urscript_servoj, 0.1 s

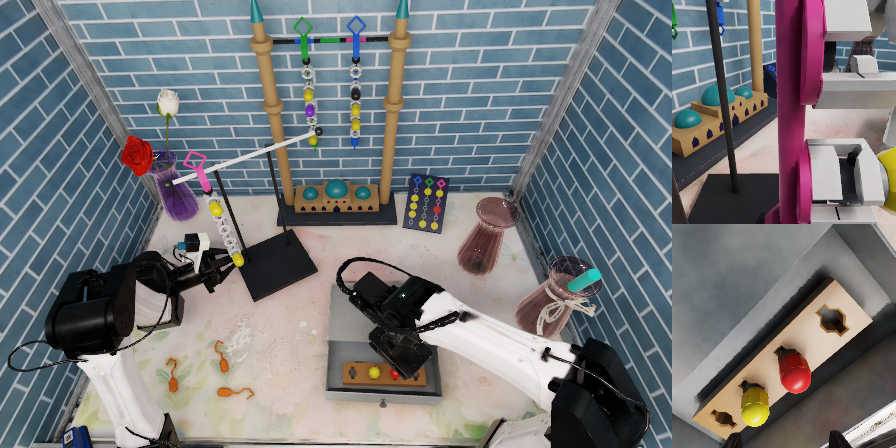R joints 45 84 61 -67 1 93, 175 -135 112, 2 -1 -100, -74 -67 -1, 43. L joints 12 118 44 75 73 -1, 415 228 143, 48 -88 0, -88 -48 1, 20. Camera -89 -39 847, 65 3 -76, 1 -100 -3
servoj([0.7895, 1.4660, 1.0724, -1.1682, 0.0255, 1.6213]) # right
rq_move(138) # right
servoj([0.2125, 2.0677, 0.7605, 1.3175, 1.2816, -0.0254]) # left
rq_move(201) # left

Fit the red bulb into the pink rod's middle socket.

servoj([0.7910, 1.4678, 1.0649, -1.1519, 0.0307, 1.6226]) # right
rq_move(140) # right
rq_move(232) # left
